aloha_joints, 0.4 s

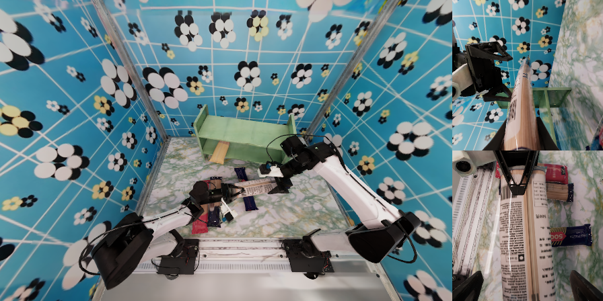R joints 23 84 87 -81 -34 -71, 221 -109 249, -7 58 -81, 99 12 0, 92. L joints -39 72 20 52 41 90, 195 4 213, 17 -98 -2, -2 1 -100, 25. Camera -45 66 794, 64 1 -77, 0 -100 -1
[-0.676, 1.262, 0.349, 0.903, 0.718, 1.573, 0.27, 0.401, 1.474, 1.524, -1.414, -0.599, -1.236, 0.99]

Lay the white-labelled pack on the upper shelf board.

[-0.675, 1.084, 0.361, 0.736, 0.459, 1.566, 0.00, 0.338, 1.224, 1.468, -1.388, -0.677, -0.957, 0.93]
